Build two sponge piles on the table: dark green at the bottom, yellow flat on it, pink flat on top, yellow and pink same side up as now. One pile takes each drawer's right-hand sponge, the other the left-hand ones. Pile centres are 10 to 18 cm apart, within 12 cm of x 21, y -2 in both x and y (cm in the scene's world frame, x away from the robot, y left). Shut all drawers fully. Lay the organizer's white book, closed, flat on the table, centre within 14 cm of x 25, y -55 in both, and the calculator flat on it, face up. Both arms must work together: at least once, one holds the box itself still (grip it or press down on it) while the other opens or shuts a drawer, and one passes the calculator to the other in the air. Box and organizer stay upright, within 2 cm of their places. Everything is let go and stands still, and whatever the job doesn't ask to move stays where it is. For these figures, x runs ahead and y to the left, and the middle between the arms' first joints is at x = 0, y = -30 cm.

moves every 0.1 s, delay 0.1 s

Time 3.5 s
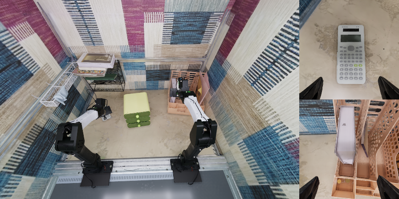C551 R560665408503565576600498498091 L399705381471582549586499552091

hold
R499503512
R498506525501500501500
R498512535
R498516539
R499513535
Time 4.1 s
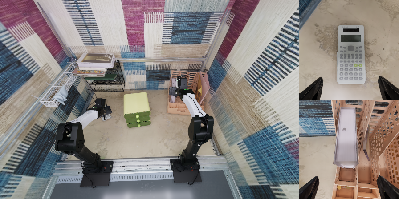C551 R559669415503566575600499497091 L399705381471582549586499552091

R500509531503499501500
R501507525504499501500
R501507523504499501500
R501511522
R501513521502499500500
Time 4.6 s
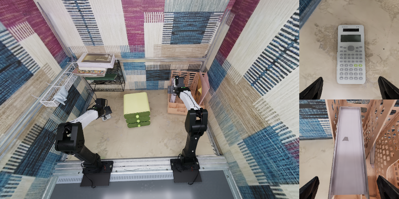C551 R559676426503566575600499497091 L399705381471582549586499552091

R501509515
R502502510
R502496506502499501460
R502493505503499501460
R502496504502499500460
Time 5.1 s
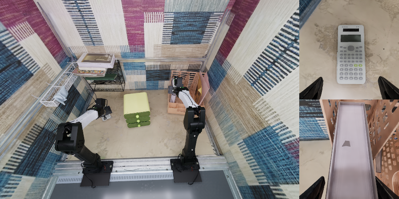C551 R558679429503567574600499497062 L399705381471582549586499552091

R502500502501499500460
R502500502501499500460
R502500502501499500460
R501500502501499500460
R503496498499502500490
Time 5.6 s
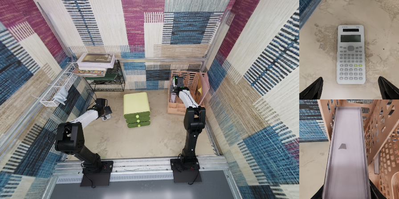C551 R559678430502566575600499498045 L399705381471582549586499552091

R506492493496506499490
R506483489496509500490
R507476485495513500490
R504465481496510500490
R500455478497507499490
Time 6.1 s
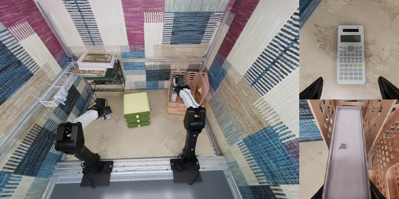C551 R561676428507570572600499492045 L399705381471582550586499552091

R496458479498503499490
R496455478501503499490
R497451477503503500490
R499443477505503500490
R497439468508502501490
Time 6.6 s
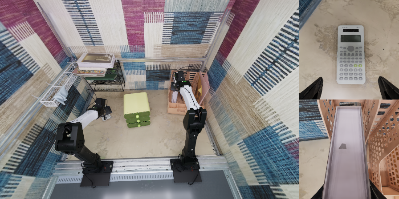C551 R560667424509573568599498490045 L399705381471582550586499552091

R495440458510502501490
R494451456509502501490
R491462454506501502490
R490474454502499504490
R490481454500498505490
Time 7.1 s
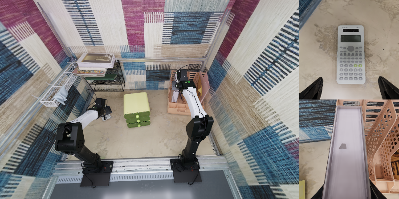C551 R557652411507568573600500491045 L399705381471582550586499552091

R488481452501497509490
R484478450503497512490
R483478453505497513490
R486483454506496517490
R490489455506495520490
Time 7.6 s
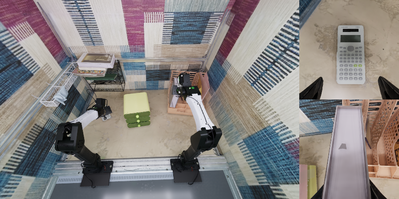C551 R554649395498569572599510494045 L399705381471582550586499551091

R496498456505493523490
R500499458506492525490
R498494473507493520490
R493496474508491519490
R490499473508489519490
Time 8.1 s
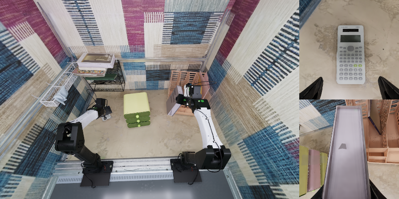C551 R556655379479567571594533497045 L399705381471582550586499551091

R490503471507489518490
R489504468507492518490
R483503468510492518490
R483499475509493515490
R485502477507496513490
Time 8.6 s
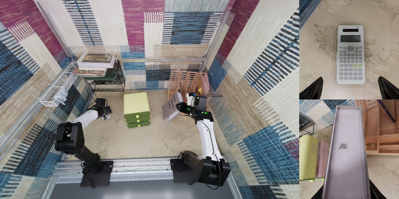C551 R556664367462559571586551503045 L399705381471582550586499551091

R488505478506498512490
R490507480505499510490
R491510478504500511490
R490511479505499512490
R491515477505500512490 L500504504504500500500
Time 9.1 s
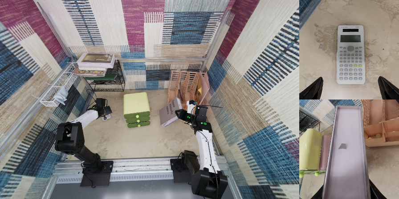C551 R553671358457553573579561503045 L399705381471582550586499551091

R491516477504500513490 L501508508508500501500
R492514484505500511490 L501517505507500502500
R494513490505500509490 L501523500504500502500
R495506495505499506490 L500518499503499502500
R496503498505498504490 L498513498503499502500
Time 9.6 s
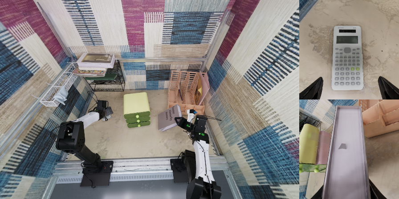C551 R553683351454549574572569499045 L400709383472579555586496551091

R496501500506498502490 L498511498503499503500
R496504500505498501490 L497512496502499503500
R495502499504498501490 L497511495
R495499498504498502490 L497511494
R495499498503498502490 L497511493498499503500
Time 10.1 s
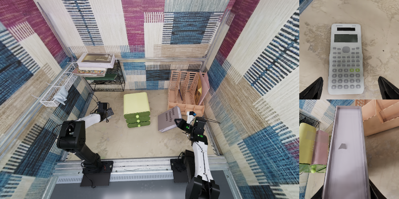C551 R553687351454548575572570499045 L400712384471577557586495550091

R495501497502498502490 L497513491497499503500
R494502497502498502490 L497514489496499503500
R494503496502498503490 L497514488497499502500
R494502497502498502490 L497512489497499502500
R495500497502498502490 L497509491498499502500
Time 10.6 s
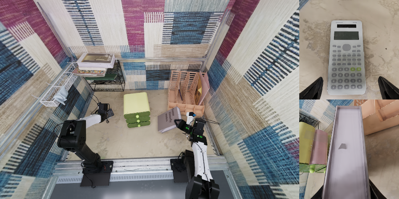C551 R553689351454547575571570499045 L400714383471577556586496550091

R495499497 L497507493498499502500
R495499497 L497507493498499502500
R495499497 L497507493498499502500
R495499497 L497507493498499502500
R496499497 L497506493
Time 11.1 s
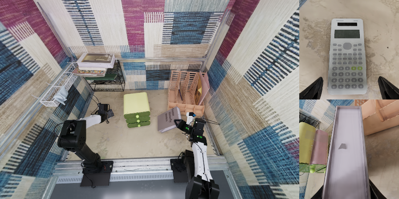C551 R553689351454547575571570500045 L400715382471577556586496550091

R497500497 L498503496
R498499498 L499501498
R498499499
hold
hold
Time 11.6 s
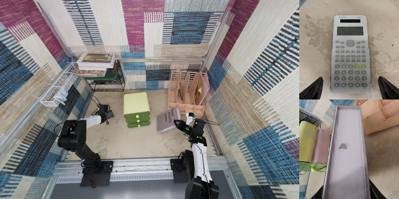C551 R552689350453546575570571501045 L399717381469578555586498551091

hold
R500499500500500500540
R500500500500500500540
R500500500499500500540
R501501500499501500509
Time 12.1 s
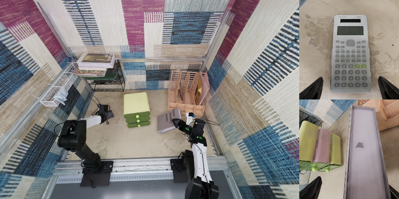C551 R552688350452545575570571502085 L399717380469578555586498551091

hold
R502501501
R502501501
hold
R507505504504498497500 L501502502501501500500
R512509508509495495500 L501506505502501500500
R518520510509495495500 L501510504
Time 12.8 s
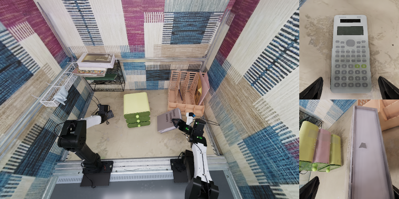C551 R553688350452544576570571503090 L399717381469577555586498551091

R520530509507496495500 L501513504
R517531506506496496500 L501514500500500500500
R515528505506496496500 L501515499499500500500
R511526504506496496500 L500510499
R510525503507496496500 L500506500
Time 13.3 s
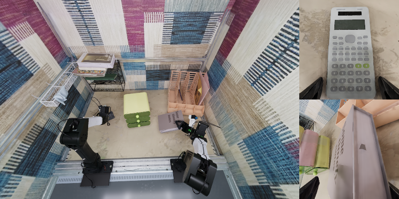C551 R562702353454546576571570501090 L400722380469578555586499550091

R507527498505495498500 L500501502
R505529494502495500500 L500500502
R506520492501494501500 L500501501500500500492
R509511491500494503500 L499501501500500500492
R512500492499496504500 L499501501500500500484
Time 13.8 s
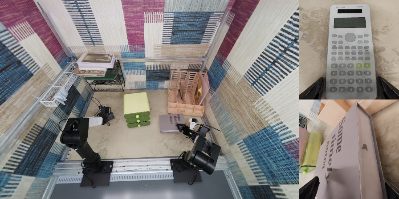C551 R566714352452547574570571500090 L400723380469578555586499550086

R513493493498496506500 L499501501500500500484
R511481496499496504500 L500500501500500500484
R510474497500497503500 L500500501500500500484
R505474497500498502500 L500500501500500500492
R494474496503492498500 L500500501500500500492
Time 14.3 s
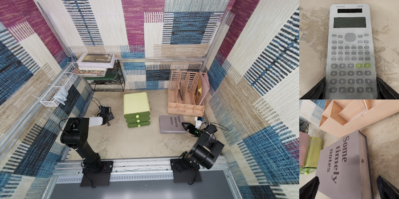C551 R576708353453546575571570501090 L400723380469578555586499550078

R484475495506487495500 L500500501500500500492
R475476497508483492500 L500493494496502501490
R469476498509481490500 L500486488492503502490
R464475498509481490500 L504472482493509504490
R464474498509482490500 L507459477495513505490
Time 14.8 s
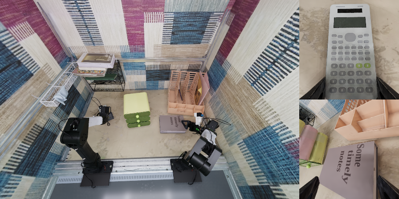C551 R572697355448544573578559520090 L400722379469579553587502549078

R464474497509482489500 L511448483499517506490
R464476497508483488500 L514444491502520506490
R466477497508483487500 L516449496501523507490
R467479496507484486500 L516451500500524507490
R468478497508485486500 L517447504502526507490
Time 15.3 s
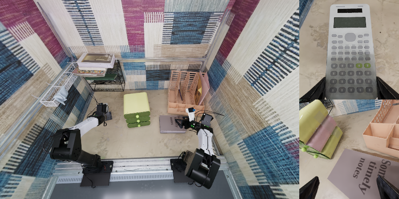C551 R557684356437542566578540548090 L403707374474579556595510530078

R468478497508485485500 L517444505504527507490
R472481497507487487500 L517443503505528507490
R476483497506488488500 L517443502505528506490
R478487497506490488500 L517444501506528505490
R478487496506490488500 L517444501507528505490
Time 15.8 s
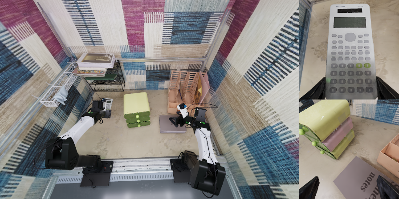C551 R543673356431544558570520568090 L408691374486577563598519499078

R478486496506490488500 L515444500507528504490
R479485498507490488500 L516443501508528504490
R479486498507490488500 L517442503508528503490
R479488498506490487500 L519443502509529502490
R479489498506490487500 L522444501508530501490
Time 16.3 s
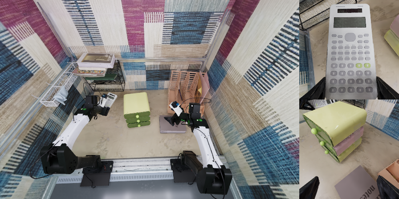C551 R532664356428546552559501581090 L412675375501574567592526470078

R480489499506490487500 L524448500507530501490
R480490499506490487500 L530457498505531501490
R479490499506490487500 L535465496503532501490
R479490498507490487500 L538472492502531501490
R479490498507491487500 L541474489503531501490
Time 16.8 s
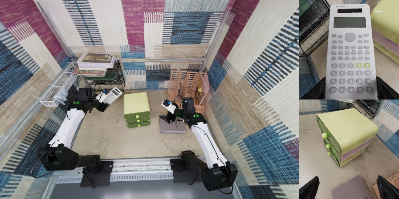C551 R521656355426549546544483588090 L419661377520572567576532443078

R479490499507491487500 L545475485504530501490
R478490500507491487500 L547475482505531500490
R479491500507491487500 L547476480506530500490
R481492500507491488500 L546477479507529499490
R482494500506492489500 L546479476507529499490
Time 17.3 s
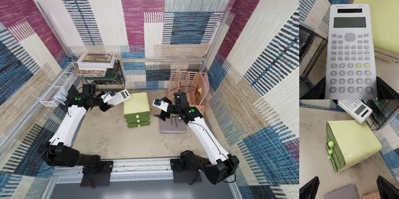C551 R509647355425552541527467591090 L432657373537573557550536421078

R483495500506492489500 L546478475507530498490
R483497500505493490500 L544478474508530498490
R486498501504494491500 L541478475508528497490
R492502501502497493500 L531481479506521496490
R493503501502497493500 L527481481505518495490
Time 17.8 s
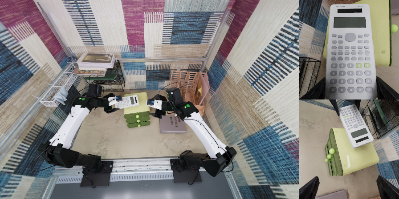C551 R501642355425555538513457589090 L446655365551573546521542412078

R492503501502497494500 L524481483505516495490
R492502501502497494500 L523481484504515495490
R493503501501498495500 L522481485504514494490
R494504501501498495500 L520482486503512494490
R495504501500498495500 L519483486503511494490
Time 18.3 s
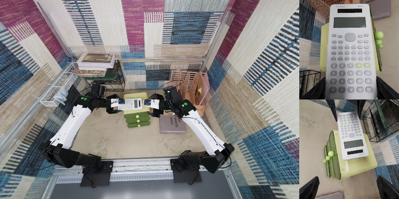C551 R497640355426556537508453588090 L452654362556572540507545411078

R496505501500499495500 L517482487502510494490
R495504501500499496500 L516482488502509494490
R494504500500498496500 L516482489502508494490
R493503501500498496500 L516482488502508494490
R495504501499499496500 L514483489502507493490
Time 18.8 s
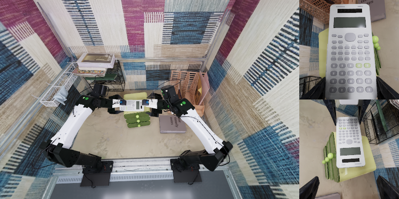C551 R495639355426556536505451587090 L455654360558572537500546411078

R498506500499499497500 L511483490501506493490
R500507500498500497500 L509483491501505493490
R500507500498500497500 L509483491501505493490
R500507500498500497500 L509483491501504493490
R501507500498500497500 L508483491501504493490
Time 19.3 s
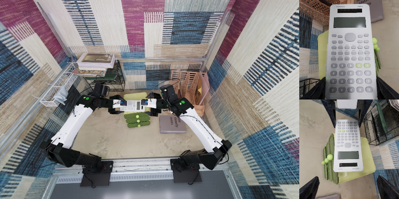C551 R494639355425557535504450587090 L456654360560572536498546411078

R500506500 L507485492501504494490
R500504500 L506488493501503495490
L503492495501502497490
L501495496
L500496497
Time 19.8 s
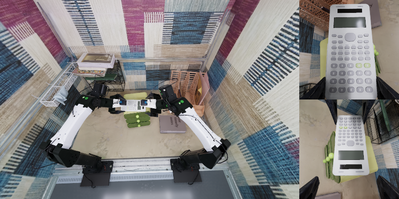C551 R494640355427559534502452588090 L458651358565568534497546411078

L499498499
L499500500
hold
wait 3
R493501507502500500500
R486502513503500500500
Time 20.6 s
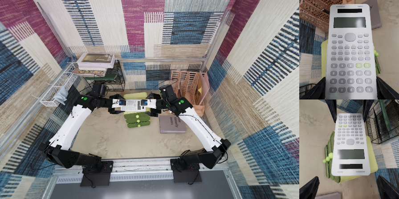C551 R494640355427559534502452588090 L459649358565568534498547412078

R486501512503500501500
R486502512503500501500
R487501511503501502500
R489501509503501502500
R489503509
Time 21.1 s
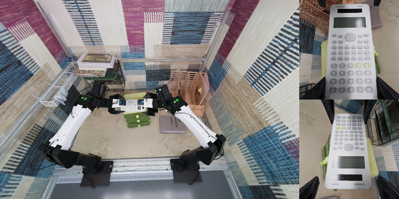C551 R488643358427560534500451587090 L459649358565568534498547412078

R491504508
R491506507
R493507505
R494510504498501500500
R495512504
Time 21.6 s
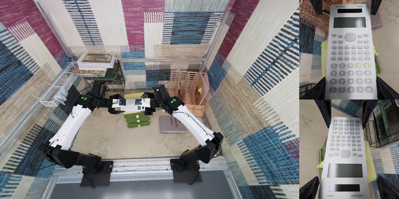C551 R485643360427558535500448586090 L458649358565568535498547412078

R494514503497501500500
R495512502497501500500
R497510502
R498508502
R499507502
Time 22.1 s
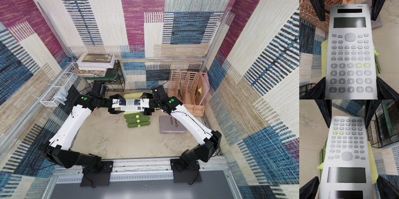C551 R484645360427559534500449586090 L458649358565568535498547412078

R499506502
R499507502
R500506501
R500505501
hold
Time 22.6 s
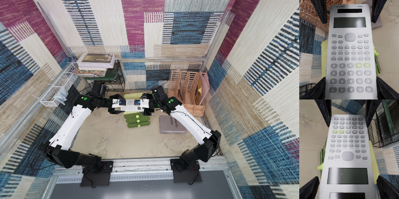C551 R483646360427559534501451587090 L458649358565568535498547412078

hold
hold
hold
hold
R501501500500500500492
R501501500500500500492
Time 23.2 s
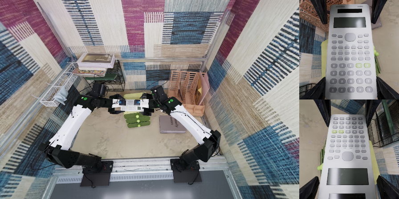C551 R483647360427559534501451587089 L458649358565568535498547412078

R501500500500500500484
R500498500500500500484
R500498500500500500484
R500498500500500500492
R501498500501500500492
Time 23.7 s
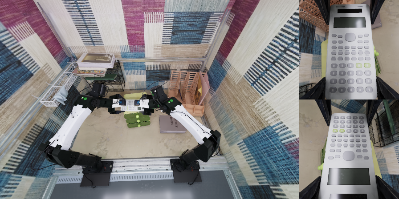C551 R483647360427559534501451587080 L458649358565568535498547412078

R500498500501500500492
hold
R500498500 L500500500500500500514
R500498500 L501500500500500500514
R500498500 L500500500500500500511
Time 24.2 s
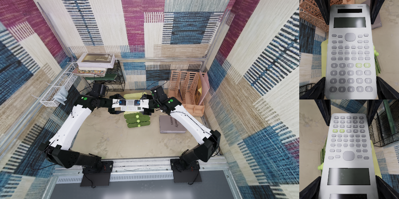C551 R484647360427560534501451587080 L458649358565568535498547412085

R499497500
R499496500
R499496500
R499497500 L493495490497501500500
R499497500 L485490481495502501500
R499497500 L479482482495498500500
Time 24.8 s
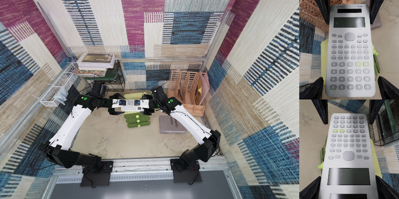C551 R484648360428560534501451587080 L458649357565568534497546411090

R499497500 L476477488496493499500
R513501495495501497490 L485484496495489499492
R527505490490503493490 L494491502494487498492
R529506487489503493490 L498497504494487498493
R537502488489506493490 L499501507494487499489
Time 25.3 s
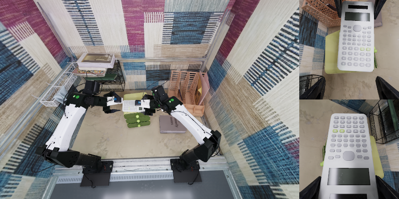C551 R487649360431564533501455589080 L452643357562569537506543410083

R542496488490507494490 L502501508494488499490
R543489488491508496490 L503502509495489499495
R545489484492507497490 L504502511495488499491
R545495478490506497490 L504501511495488499492
R545501475489505497490 L504501512496487499495
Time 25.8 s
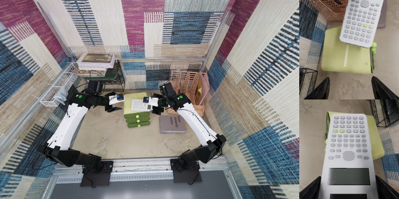C551 R503648360439571535509463592080 L454645359558572539517536408067

R545502476490506498490 L504501513496487499491
R544503476493507501490 L504501514496486499492
R538504477494506502490 L504501514496487499495
R537510478494506502490 L504501514496487499491
R536514481494506503490 L504500514496486499492
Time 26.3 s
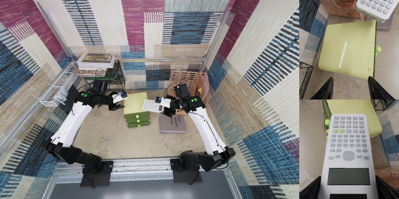C551 R522647356444573539522467592080 L456648362553574540529529409055

R535517483493506503490 L503500513496487498495
R532523485493505503490 L504500513496487498491
R527528489493504503490 L504501514496486498492
R523530491493503503490 L505500513497487499495
R518533496495501505490 L505501513497487499490
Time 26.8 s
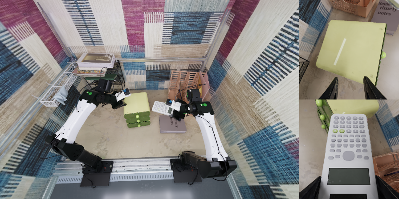C551 R538654354449575542534472590080 L459650366549577542541522411042

R514534501497500507490 L504501514497486499492
R510532502498499508490 L504501513497487499495
R509531503498498509490 L504501514497486498491
R510532503498497510490 L504502515496485498492
R508531501497497510490 L503501514497485498495
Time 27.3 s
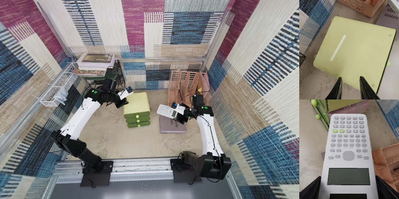C551 R547667356448574542540478589080 L462652369544579543552516416027

R509534500496497510490 L504501514497485499490
R510534499496497510490 L505502513496485499492
R507528497497498510490 L504501512497487499495
R507531496495498510490 L503505511495486499492
R508532496495498511490 L503507511494484499493
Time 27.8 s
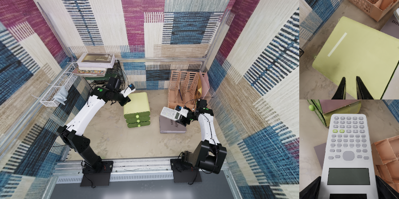C551 R554681358444572540543484589080 L465654374539581544564511424015

R504525495495498511490 L502504509496487500500
R504527494495499511490 L503506508495487500500
R503527494495500512490 L503506508495486500500
R503532494495500512490 L505507511494485499495
R501535493494501511490 L505509511494484500495
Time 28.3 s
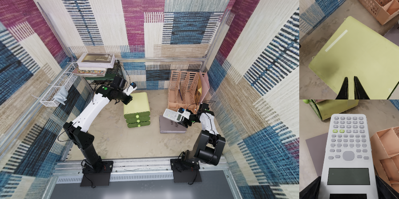C551 R561692360440570539545489588080 L468656378535582545574505433008

R496522492496500509490 L502507507495487500495
R492518492497500507490 L501506506496488501500
R492516492497500507490 L500504505497489500500
R490517490496500508490 L500503506498491500500
R490517489494500508490 L500505505497491501500
